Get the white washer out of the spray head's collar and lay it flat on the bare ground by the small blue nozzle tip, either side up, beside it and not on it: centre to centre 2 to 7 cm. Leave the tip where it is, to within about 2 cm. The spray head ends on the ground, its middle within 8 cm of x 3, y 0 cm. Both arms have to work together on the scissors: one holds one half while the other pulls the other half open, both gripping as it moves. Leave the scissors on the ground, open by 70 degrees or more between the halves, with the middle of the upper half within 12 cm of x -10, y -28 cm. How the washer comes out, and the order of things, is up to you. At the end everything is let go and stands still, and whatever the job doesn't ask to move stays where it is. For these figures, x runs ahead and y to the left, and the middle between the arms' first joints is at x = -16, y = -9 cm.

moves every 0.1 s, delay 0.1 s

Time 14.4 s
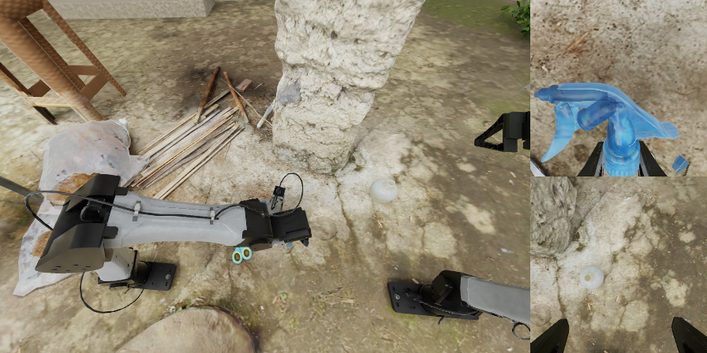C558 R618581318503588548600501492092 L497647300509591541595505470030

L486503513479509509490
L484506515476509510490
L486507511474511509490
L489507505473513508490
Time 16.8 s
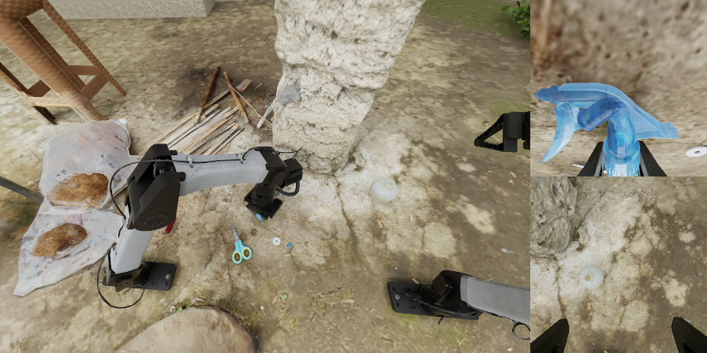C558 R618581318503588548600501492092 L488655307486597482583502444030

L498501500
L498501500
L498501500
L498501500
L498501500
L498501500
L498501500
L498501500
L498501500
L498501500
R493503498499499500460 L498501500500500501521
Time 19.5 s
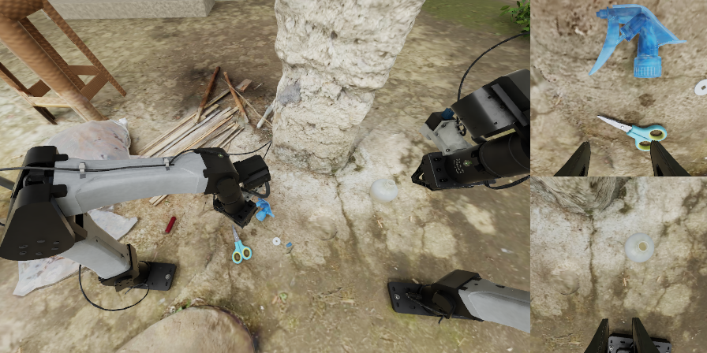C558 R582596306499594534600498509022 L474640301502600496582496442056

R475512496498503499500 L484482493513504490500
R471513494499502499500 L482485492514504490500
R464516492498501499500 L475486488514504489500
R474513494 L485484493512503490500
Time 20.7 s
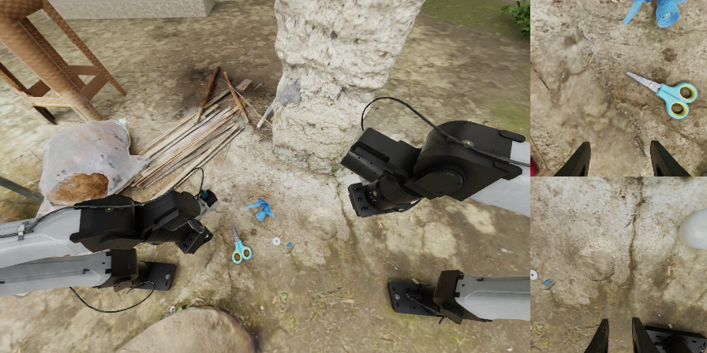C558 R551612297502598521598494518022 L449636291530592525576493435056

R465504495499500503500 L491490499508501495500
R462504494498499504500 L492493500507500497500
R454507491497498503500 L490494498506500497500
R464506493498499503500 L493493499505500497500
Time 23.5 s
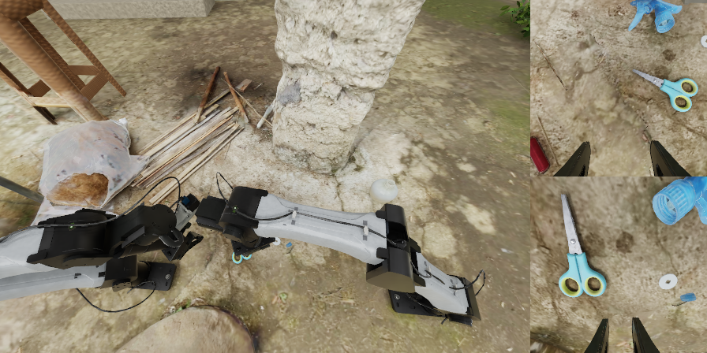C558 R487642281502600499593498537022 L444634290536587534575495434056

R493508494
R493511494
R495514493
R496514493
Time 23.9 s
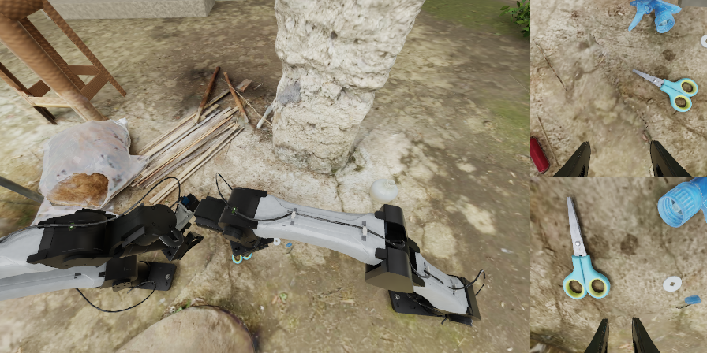C558 R486642281500600500593500536022 L444634290536587534575495434056

R499513493
R499511493
R499509493
R498508493
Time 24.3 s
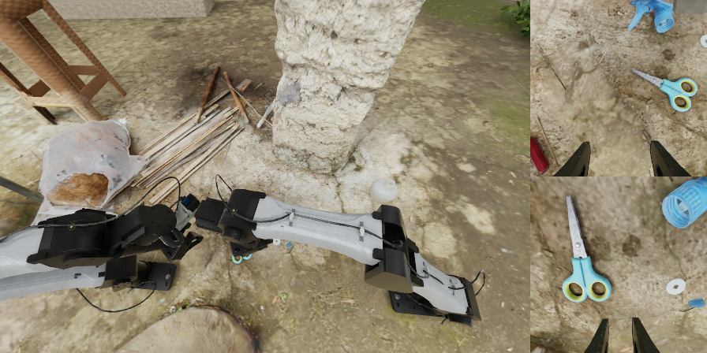C558 R486644281500600500593500536022 L444634290536587534575494434056

R498508493
R498508494
R499505497
hold
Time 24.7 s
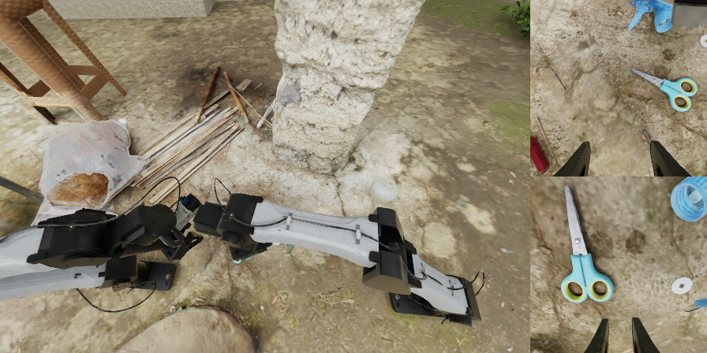C558 R485645279501600499593499537022 L444634290536587534575494434056

hold
hold
R498504500500499499500
R496508500
R493511500
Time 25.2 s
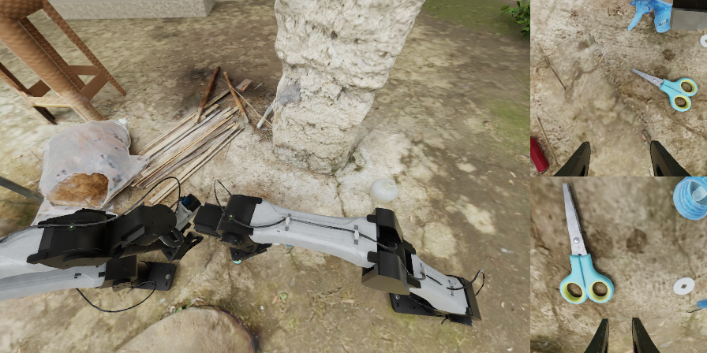C558 R485646279502600499593499536022 L444634290536587534575494434056

R491507500
R489502500501498503500
R489499501501498504500
R490497501501498504500
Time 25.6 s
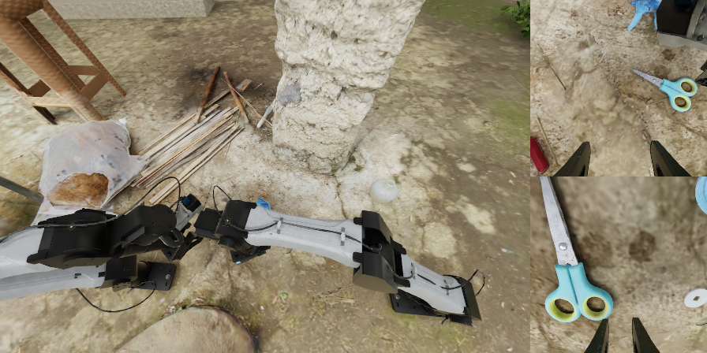C558 R485652279505600498593496537022 L444634290536587534575494434056

R492499501501498503500
R493501501501498503500
R494503500
R498503500
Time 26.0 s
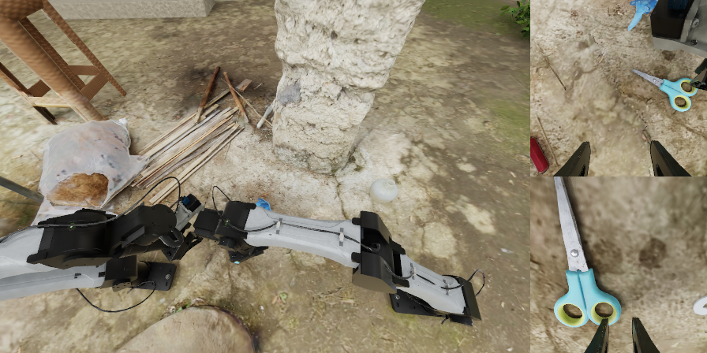C558 R483653279502600499593498537022 L444634290536587534575494434056

R501502499
hold
R500498499
R499498499
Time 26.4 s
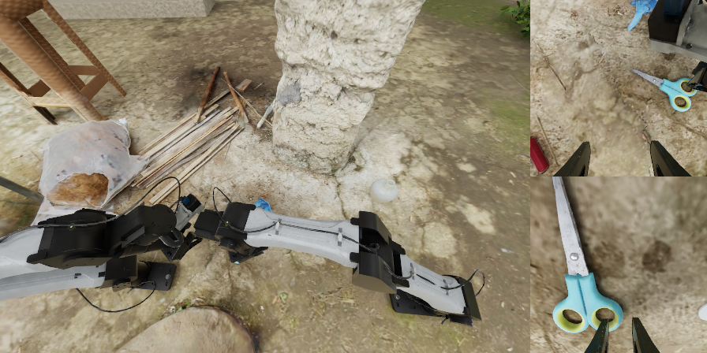C558 R483654279502600499593498537022 L444634290536587534575494434056

R499497499
R499497500
R499497500
R499497501
R499498501
R499498501
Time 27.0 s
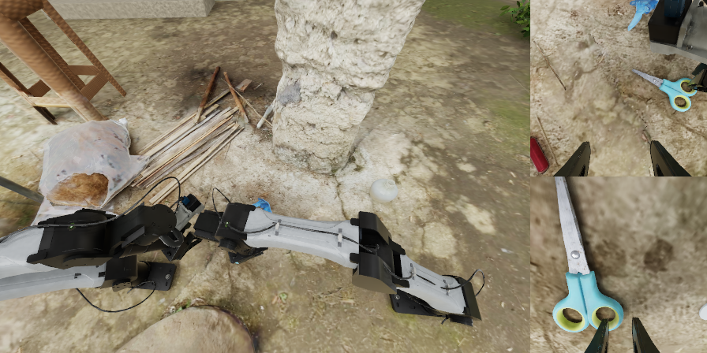C558 R483654279502600499593498538022 L444634290536587534575494434056

R499498501
R499498501
R499501501
R499504501
R499504501
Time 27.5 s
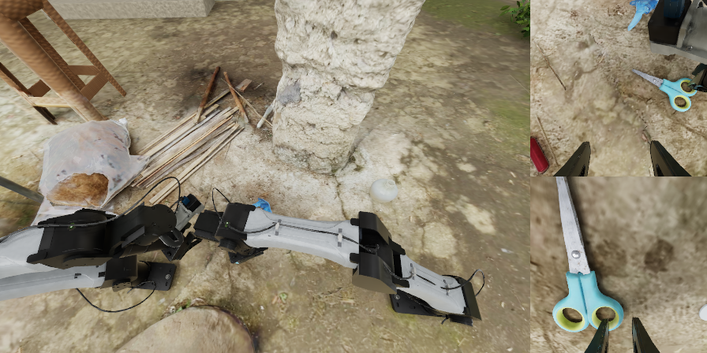C558 R483654279502600499592498538022 L444634290536587534575494434056

R500507500
R501510500
R502510500
R504509499
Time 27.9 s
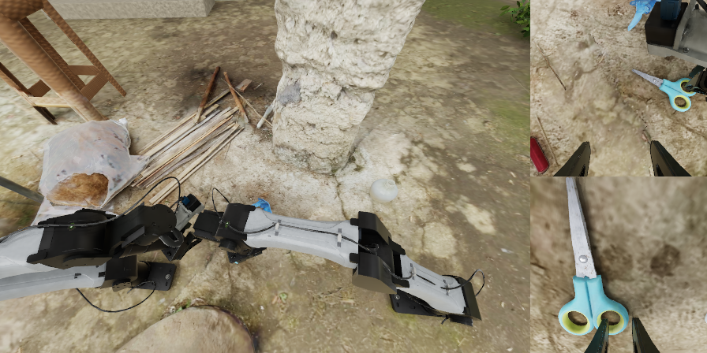C558 R481655279500600499592500538022 L444634290536587534575494434056

R504508499
R504507499
R503506499
R503505500
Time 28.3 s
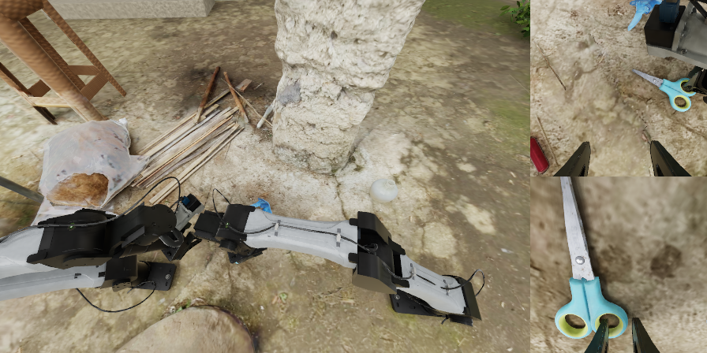C558 R482656279501600499592500538022 L444634290536587534575494434056

R502504500
R502503500
R501502500
R501502500
R501502500
R501502500
R501502500
R501502500
R501502500
R501502500
R501502500
R501502500
R501502500500500499478
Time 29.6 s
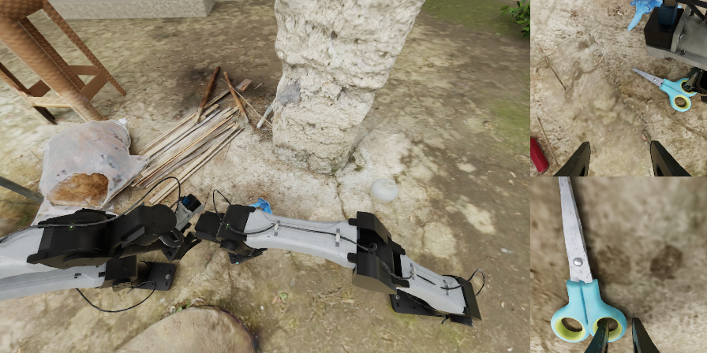C558 R482656279501600499592499538022 L444634290536587534575494434056

R501502500499500499478
R501502500500500499492
R501501500500500500492
R500501500500500500492
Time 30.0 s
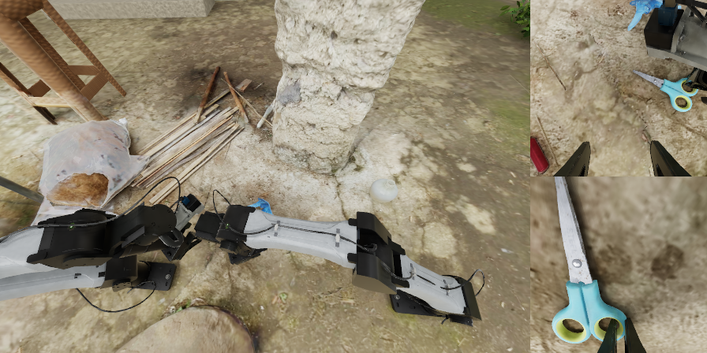C558 R482656279501600499592499538008 L444634290536587534575494434056

R499487501500500502492
R495472502501500505492
R493464502502500507492
R506460502501501506492
R517457502501502506492
R517457502501502505492
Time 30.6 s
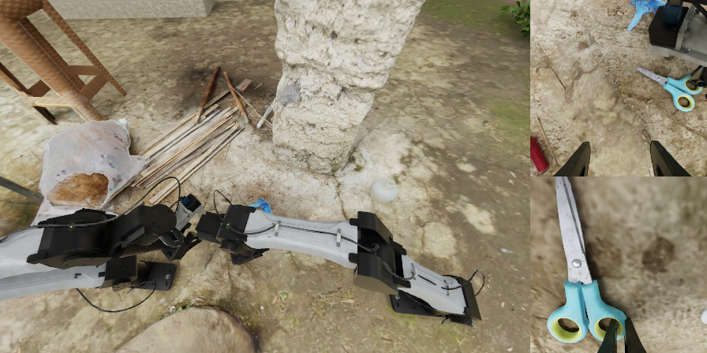C558 R486656278505600498592496538008 L445634290536587534575494434056

R519456504502502508492 L505500499501501499500
R525459505502502509492 L510500498
R534461504502502508492 L512501497502500499500
R535462507502503508492 L519502496504499498500
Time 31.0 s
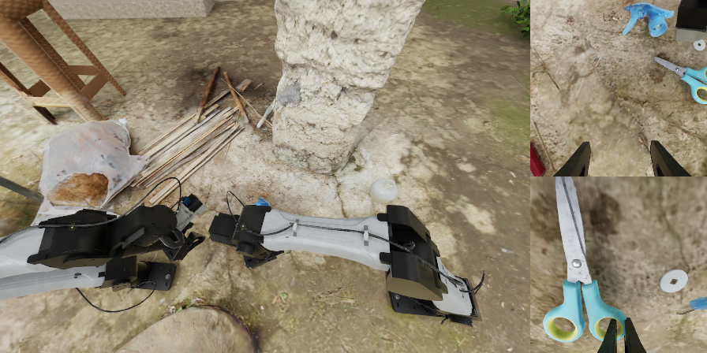C558 R496651276506600498592495538008 L447633289539586534573494432056

R536467507502503508492 L526500497505498496500
R536472506502503508492 L528501498506496496500
R537475506502502508493 L531501498506495496500
R536477506502502508493 L535500497507495496500
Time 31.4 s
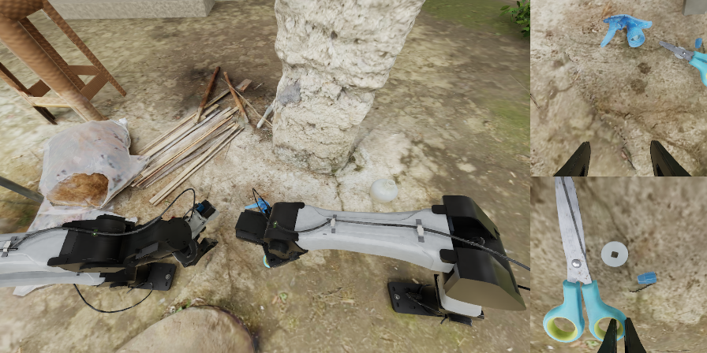C558 R510648275506600498593496536008 L457634287543583536571494429056

R536478506502502507493 L538498498508495495500
R522479506502502507493 L524498500506495496500
R522481506502502507493 L524499500506495496500
R526483506503502508493 L530498499507496495500
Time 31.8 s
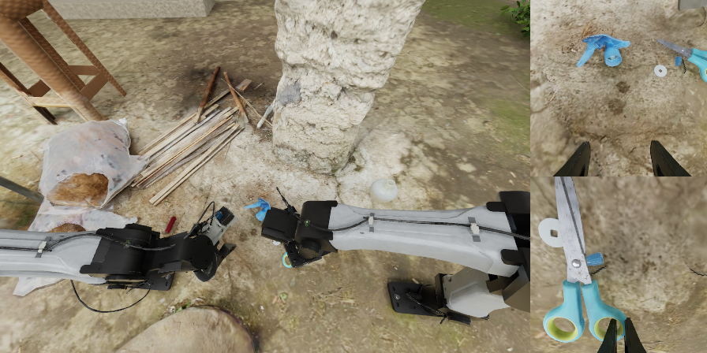C558 R522647275505600498594496535008 L469634285547579541570495429056

R536483505502502507493 L538499496508497495500
R522482506503501508493 L524500499506497497500
R521483506503501508493 L524500498507497496500
R526486505503501507493 L530500497507497495500
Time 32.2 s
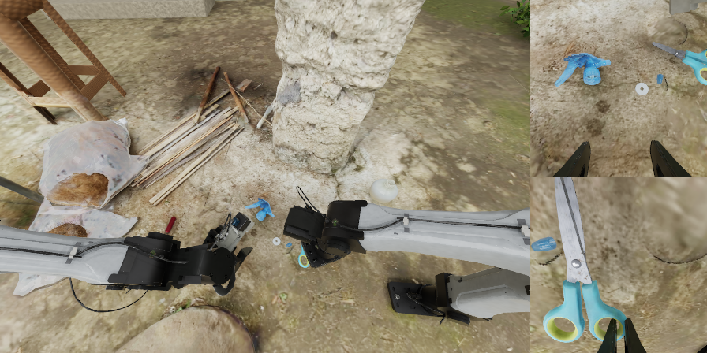C558 R533646275504600498594497534008 L480634283551573545570495429056

R536487505502502506493 L538501494508497494500
R522486506503502507493 L524502497506497497500
R522488506503501507493 L523502497507497497500
R527491504503501506493 L529501495508497495500
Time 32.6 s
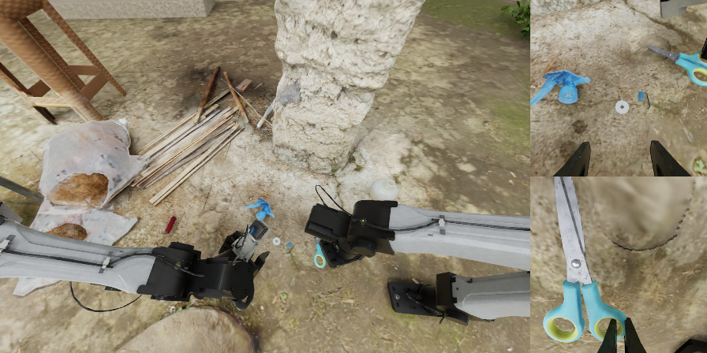C558 R544646275504600498595497532008 L491635281555568549569496428056

R536492503502501505493 L538503491509498494500
R522490504503500506493 L523505495507498497500
R519491504502500505493 L523505495508498497500
R521493503502500504493 L528504494509498496500
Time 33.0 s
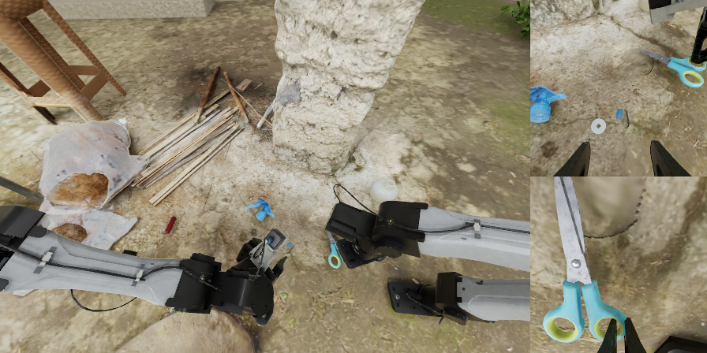C558 R554646274504600498595497531008 L503635278560561553569495428056

R527494503502500504493 L536505490510499495500
R518492503502500504493 L522506494508499499500
R512492503502499504493 L522506494509499499500
R510494502502499504493 L528505492510499496500
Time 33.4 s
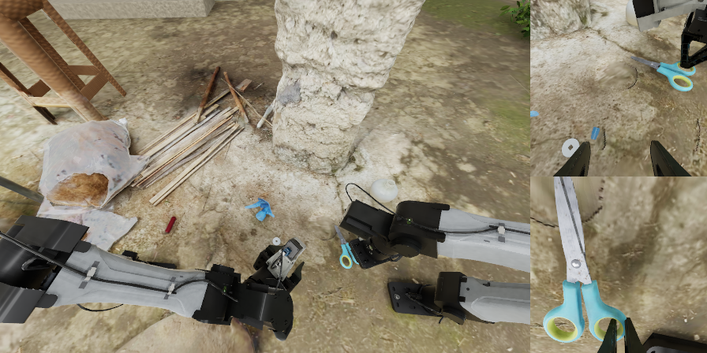C558 R562647274504600497595497531008 L514636275563553556569495427056

R512495502502500504493 L535508487511499496500
R508493502502500504493 L520511491509499500500
R503493503502500504493 L521509492509499499500
R499493503503500504493 L527507492510499497500
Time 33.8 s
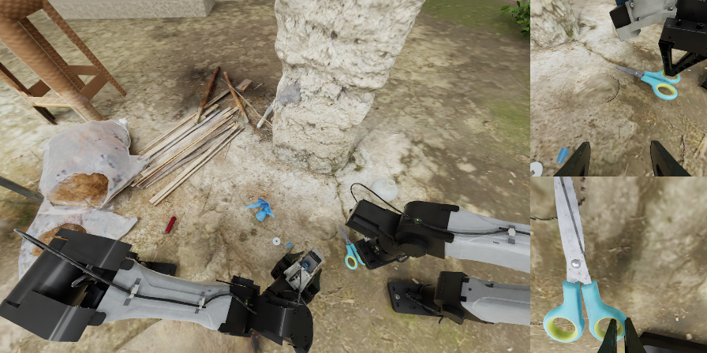C558 R565647274504600496595497532008 L525638271567545559568496427056

R499493503503501504493 L533509489510499496500
R499493503502501504493 L520512491509499500500
R499493504503501504493 L516512494508499501500
R499494503502501503493 L517509495508499500500
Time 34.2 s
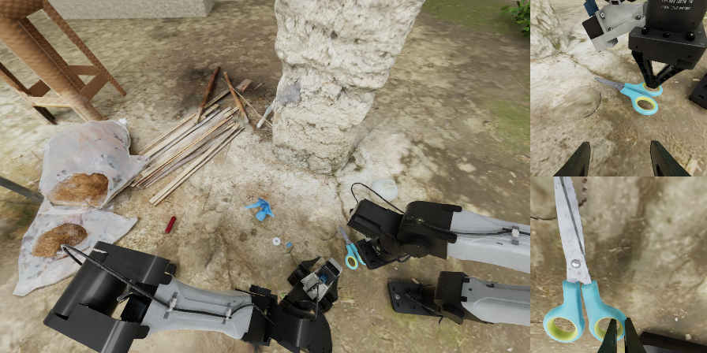C558 R565646274503600497595498533008 L535639268570537561567496426056

R499497502 L518509495507499499500
R500499501 L513512495507499501500
L509512495506500502500
L506510496505500502500
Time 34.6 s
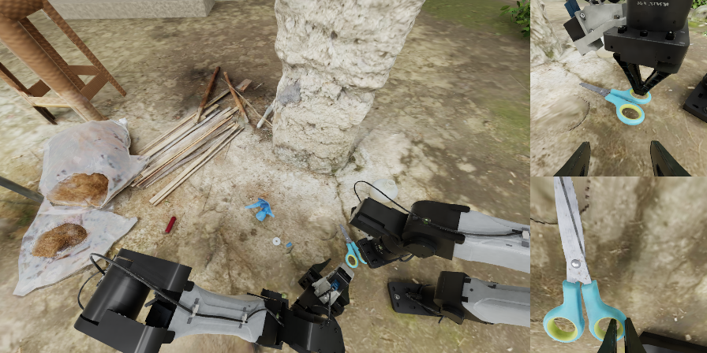C558 R565646275501600499595499532008 L542640267571531563567498426056

L504510498503499502500
L503512501503499502500
L503514502502499502500
L502515504502499503500
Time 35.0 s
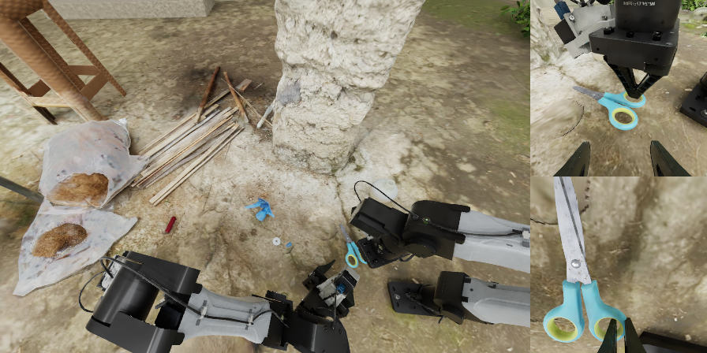C558 R565645275501600499595499532008 L545640267572529563567499425056

L503515505502499502500
L502512504
L500512503
L498511503501499503500
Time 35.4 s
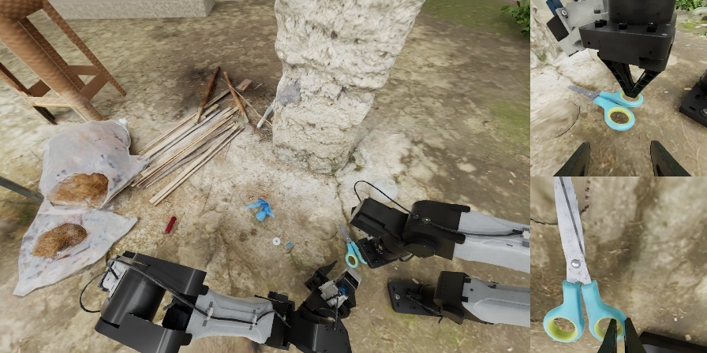C558 R565645275501600499595499532008 L546641266572528563566499425056

L499510503
L499510503
L498510503
L497511503501499503500
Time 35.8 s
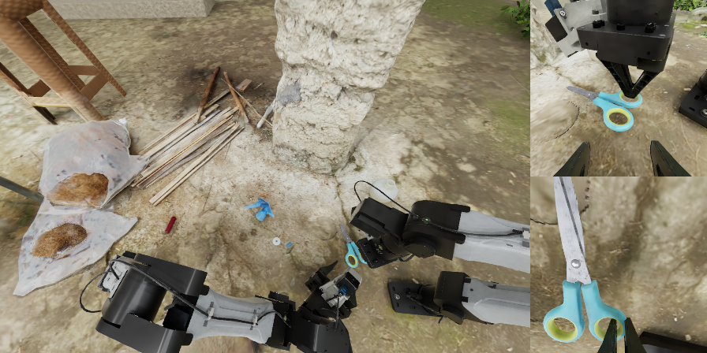C558 R565645275501600499595499532008 L546642266572528563566499425056

L498508503
L498504503
L498502503
L499500502
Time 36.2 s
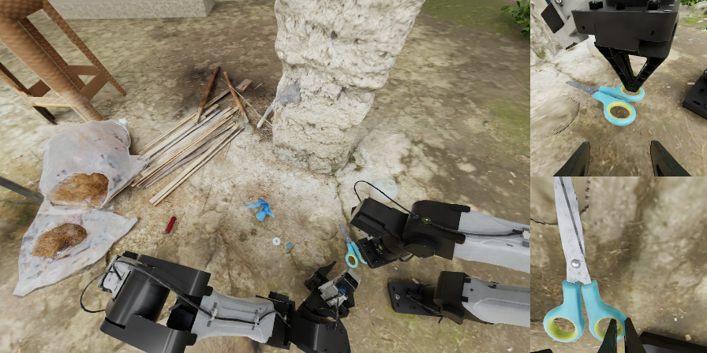C558 R565645275501600499595499532008 L546644267571529563566501425056

L499500502
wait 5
L502500501500502500500
L504500503500504500500
L508500507500507500500
L512501508500510500500
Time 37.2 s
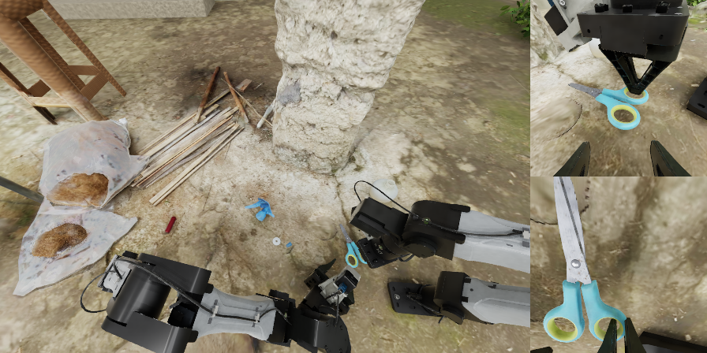C558 R565645275501600499595499532008 L546643268571529564566501425056

L512505507500510502500
L511510503500509503500
L510511499500508502500
L511508497499507501500
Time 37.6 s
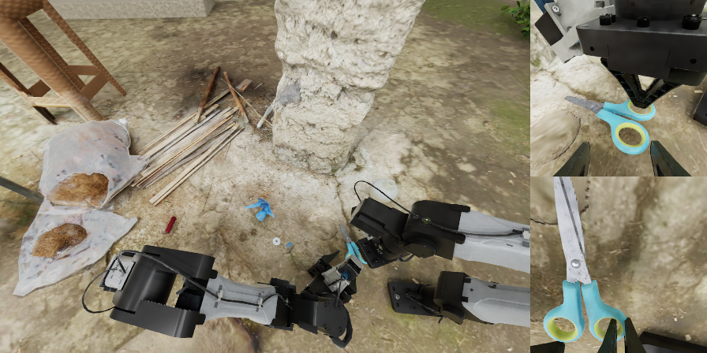C558 R565645275501600499595499532008 L549644273574529560563501422056

L512503498499505500500
L513498499499504499500
L513499500499503499500
L510501499499503499500
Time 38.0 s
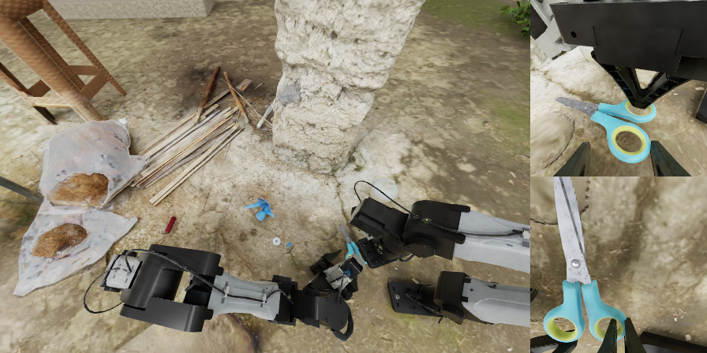C558 R565645275501600499595499532008 L552645274576530559561502421056

L507502497499503500500
L505501496499503500500
L505499495499503499500
L505499496499503499500
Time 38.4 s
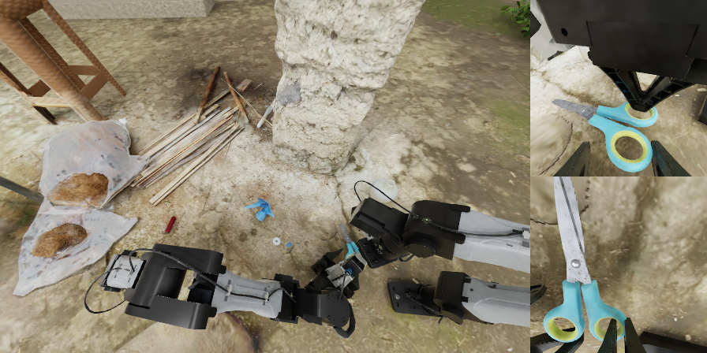C558 R565645275501600499595499532008 L553646275575530558561502421056

L505499496500503499500
L504499496
L503499498
L502498499
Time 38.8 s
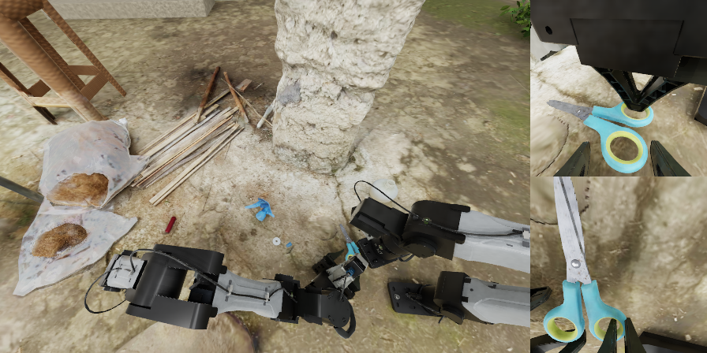C558 R565645275501600499595499532008 L553646274577530557559502419056

L501498499
hold
hold
hold
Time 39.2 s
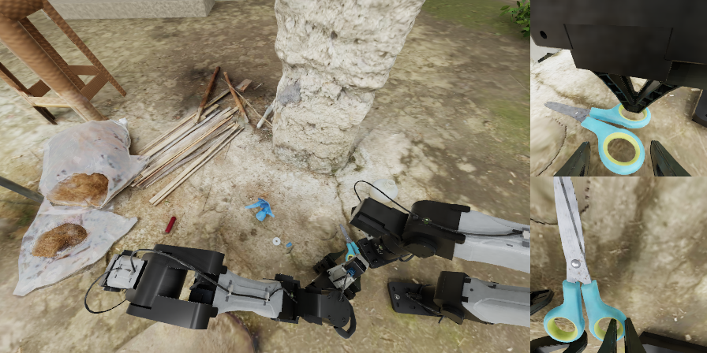C558 R565645275501600499595499532008 L554646274577529556559501419056

hold
L500500500500500500460
L500500500500500500460
L500500500500500500465
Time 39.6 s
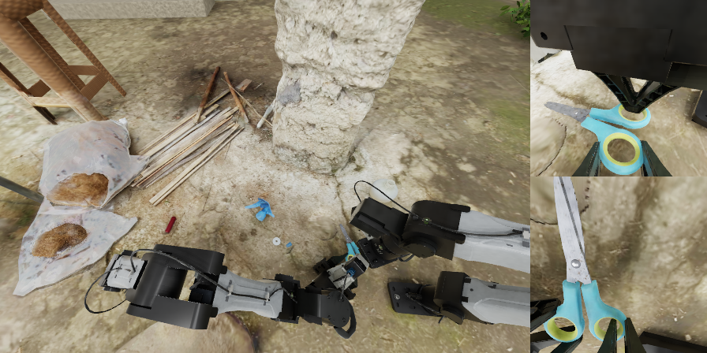C558 R565645275501600499595499532008 L554646274577529556559501419035

L500500500500500500467
L500500500500500500467
L500500500500500500467
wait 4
L495497500500503500490
L491494501500505501490
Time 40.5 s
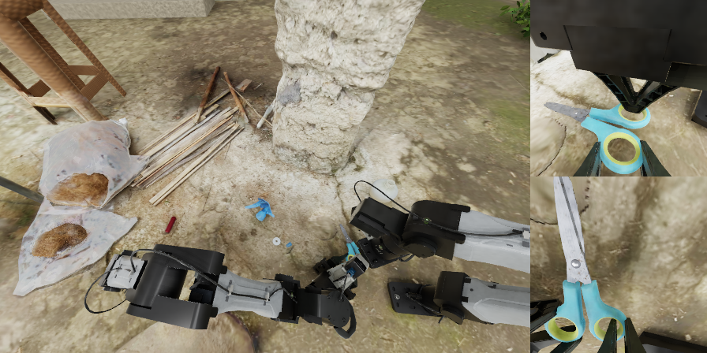C558 R565645275501600498595499532008 L554646273577529556558501419035

L488495501500511501490
L485494502500514501490
L484495502500518502490
L483495502500520502490
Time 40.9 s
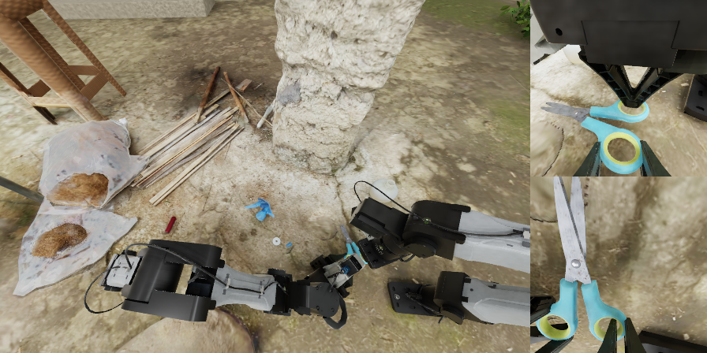C558 R566645275502600498594499533008 L552646273584529546548500412035

L482495503500522502490
L482495504500524502490
L482495505500525502490
L482495505499526501490
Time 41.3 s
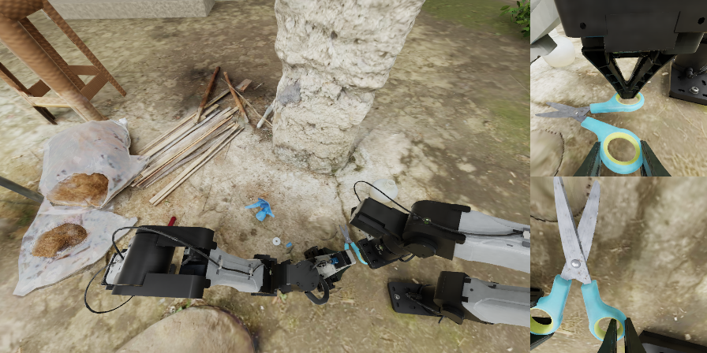C558 R565645274501600498595500532008 L549646274592529525526500404035

L482495505499527501490
L482495505499528501490
L486494506499528501490
L490493506499528500490
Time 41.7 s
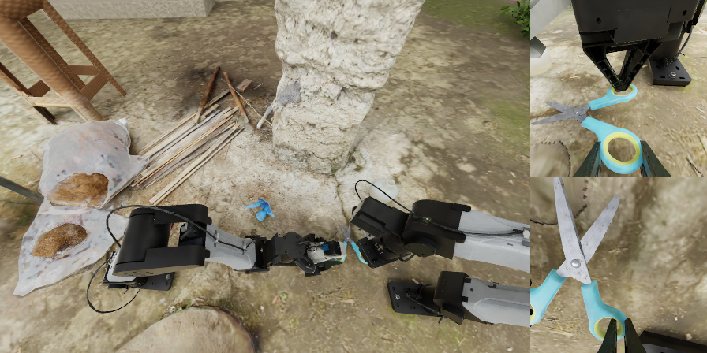C558 R566645275501600498595500530008 L546646276596529499499500400035

L489495506498528500490
L489498506498528501490
L490499506498528501490
L491498506497526500490
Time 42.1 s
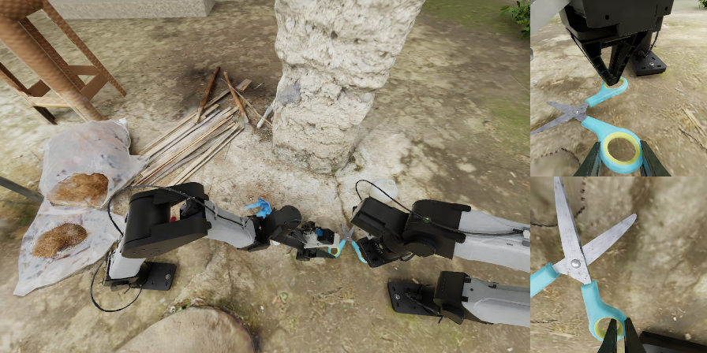C558 R566645275502600499595499530008 L543646279591530472471500404035

L493498503497519500490
L494498503497516500490
L494498504497516501490
L495498504497514501490
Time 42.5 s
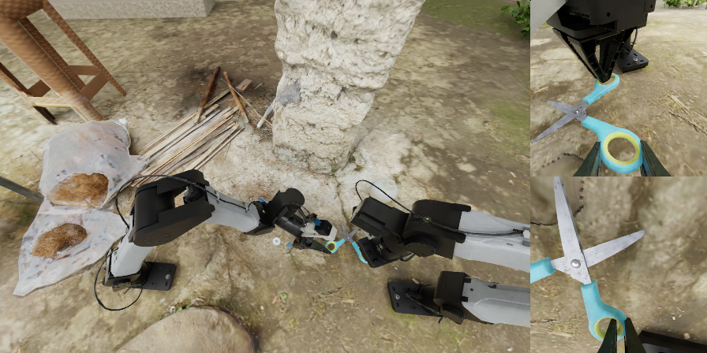C558 R566645275502600498595499530008 L542646281583530454452500412035

L495498503497513500490
L496498504497514500490
L496498504497513501490
L496498503498511500490
